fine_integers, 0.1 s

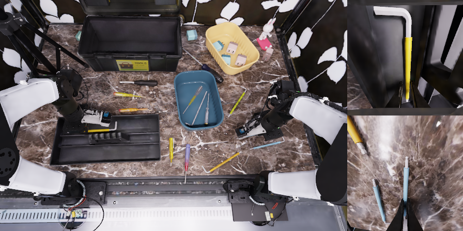R 207 -344 15, -6 0 -100, 97 25 -6, 7. L 219 306 18, -18 0 -98, -98 -5 18, 18. Camera 0 0 700, 38 -3 -93, -1 -100 3
20686,-34352,1454,-18935,-24507,562,667,21910,30621,1780,21800,-20768,-2069,1757

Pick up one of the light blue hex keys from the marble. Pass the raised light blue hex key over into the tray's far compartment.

22047,-33565,4074,-19696,-24567,-654,0,21924,29890,4522,21927,-20511,-1455,1758
